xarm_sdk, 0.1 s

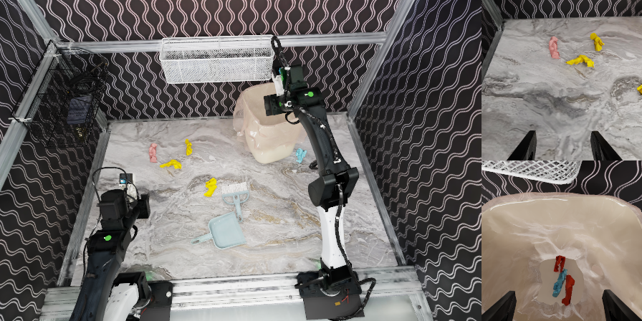R 553 -177 278, 67 15 -72, 22 -97 0, 78. L 278 302 163, 81 0 -58, 0 -100 0, 50. Camera -137 -6 974, 55 -3 -83, -6 -100 0
right.set_servo_cartesian([553.2, -177.0, 278.0, 179.9, -43.7, 13.0])
right.set_gripper_position(716)
left.set_servo_cartesian([277.7, 301.9, 163.1, -179.7, -54.6, -0.4])
left.set_gripper_position(466)

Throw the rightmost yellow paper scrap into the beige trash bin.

right.set_servo_cartesian([552.7, -176.9, 277.3, 180.0, -43.5, 12.7])
right.set_gripper_position(723)
left.set_servo_cartesian([277.6, 301.7, 163.3, -179.5, -54.5, -0.4])
left.set_gripper_position(464)
